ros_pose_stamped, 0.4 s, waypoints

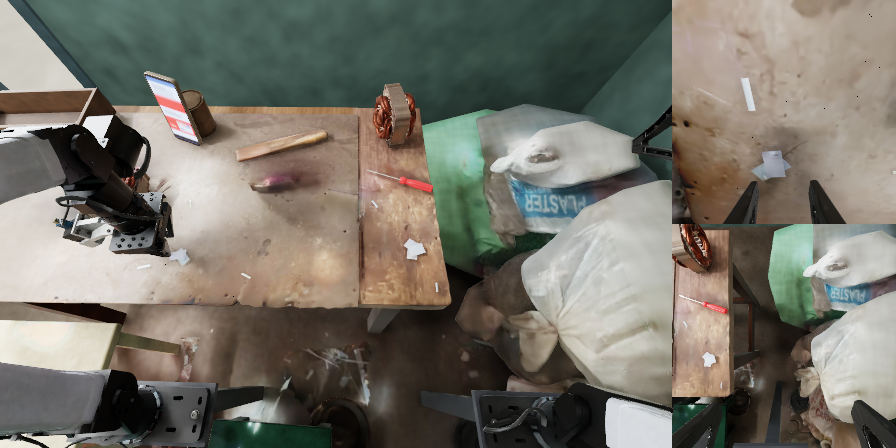R 276 -353 303, 47 0 -88, -1 -100 -1, 95. L 266 330 41, -3 -1 -100, 99 13 -3, 37. Camera 53 6 543, 46 2 -89, 2 -100 -1
right_pose: {position: {x: 0.2758, y: -0.3525, z: 0.3030}, orientation: {x: -0.970, y: 0.003, z: -0.242, w: 0.002}}
right_gripper: {position: 0.0946}
left_pose: {position: {x: 0.2664, y: 0.3303, z: 0.0414}, orientation: {x: -0.661, y: -0.751, z: 0.012, w: 0.006}}
left_gripper: {position: 0.0373}

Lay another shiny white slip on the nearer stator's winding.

right_pose: {position: {x: 0.2757, y: -0.3525, z: 0.3030}, orientation: {x: -0.970, y: 0.003, z: -0.242, w: 0.002}}
left_pose: {position: {x: 0.2589, y: 0.3215, z: 0.0298}, orientation: {x: -0.629, y: -0.777, z: -0.001, w: -0.001}}
left_gripper: {position: 0.0386}
